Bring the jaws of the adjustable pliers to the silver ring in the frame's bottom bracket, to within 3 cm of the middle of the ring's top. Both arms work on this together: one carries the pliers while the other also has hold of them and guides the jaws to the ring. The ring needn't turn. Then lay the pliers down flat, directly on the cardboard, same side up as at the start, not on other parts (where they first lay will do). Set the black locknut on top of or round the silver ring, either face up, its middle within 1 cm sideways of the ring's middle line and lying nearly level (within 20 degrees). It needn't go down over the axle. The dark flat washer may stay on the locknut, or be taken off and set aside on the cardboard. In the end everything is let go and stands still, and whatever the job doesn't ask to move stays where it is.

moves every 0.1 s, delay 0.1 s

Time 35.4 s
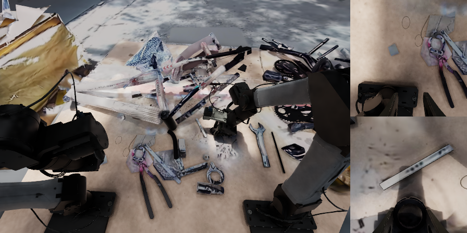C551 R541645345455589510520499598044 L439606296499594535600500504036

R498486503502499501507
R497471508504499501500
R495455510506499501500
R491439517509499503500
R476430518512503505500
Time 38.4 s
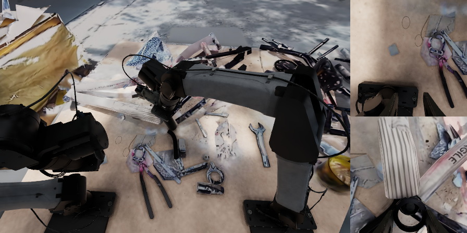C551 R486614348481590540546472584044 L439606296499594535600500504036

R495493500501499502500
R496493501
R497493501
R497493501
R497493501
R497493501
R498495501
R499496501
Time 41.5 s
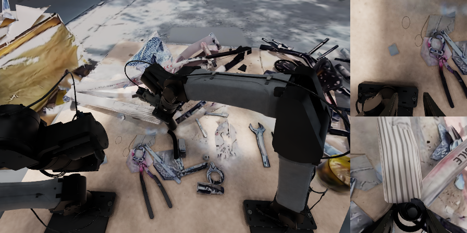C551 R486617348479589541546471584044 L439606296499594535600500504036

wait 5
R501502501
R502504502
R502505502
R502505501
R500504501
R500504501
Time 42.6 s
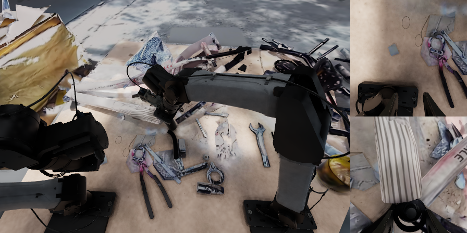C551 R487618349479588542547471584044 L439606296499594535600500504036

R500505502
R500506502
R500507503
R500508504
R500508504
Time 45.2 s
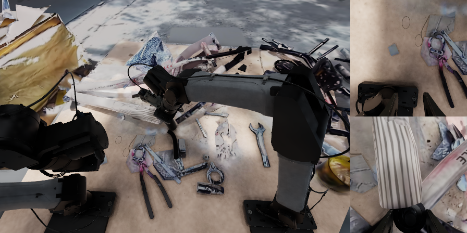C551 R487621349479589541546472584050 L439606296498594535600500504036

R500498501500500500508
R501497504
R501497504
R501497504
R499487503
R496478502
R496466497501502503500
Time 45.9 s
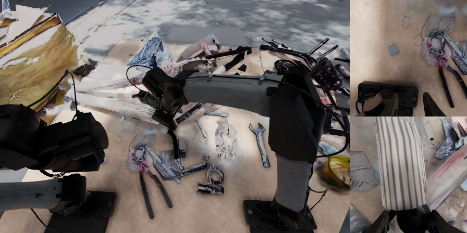C551 R486621349481590539545473585057 L439606296498594535600500504036

R497454493502503507500
R511451481500508517500
R525449469497513526500
R532450461496514529500
R531457463494514529500
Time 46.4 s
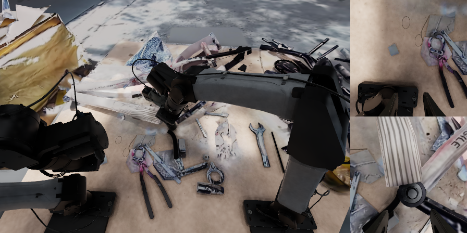C551 R494611342474588540556480580057 L439606296498594535600500504036

R522470470493511523500
R515480475493508518500
R505484483496504514500
R502484488497502510500
R500484491499501508500
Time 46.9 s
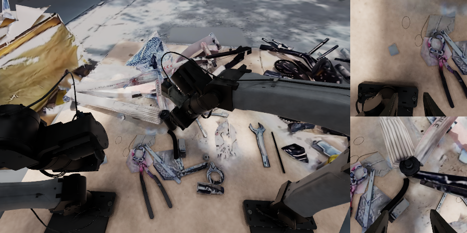C551 R500608336464585539567494574057 L439606296498594535600500504036

R500483492499501507500
R500483492500500507500
R500483493500500507500
R501486494500500506500
R500491496500500504500
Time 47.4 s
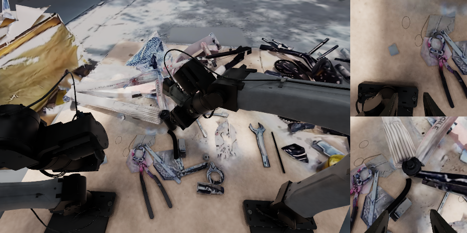C551 R500604334459583539567498574057 L439606296498594535600500504036

R500498498
hold
hold
hold
hold
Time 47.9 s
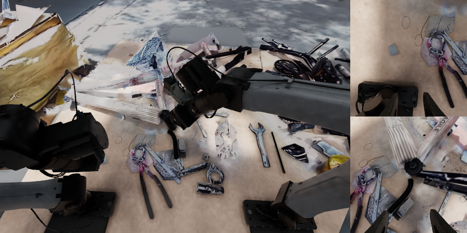C551 R500604334459582539567499574057 L439606296498594535600500504036

hold
hold
hold
hold
hold
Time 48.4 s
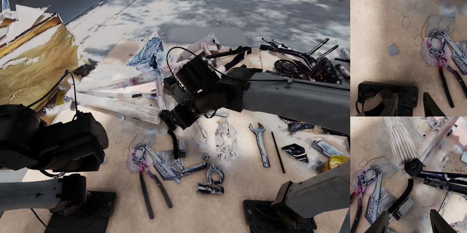C551 R500604334459582539567499574057 L439606296498594535600500504036

hold
hold
hold
hold
hold
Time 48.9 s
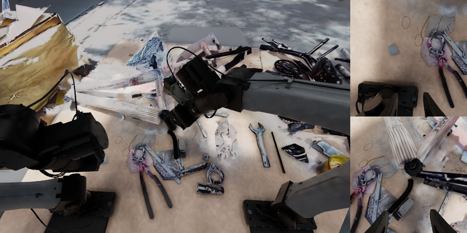C551 R500604334459582539567499574057 L439606296498594535600500504036

done
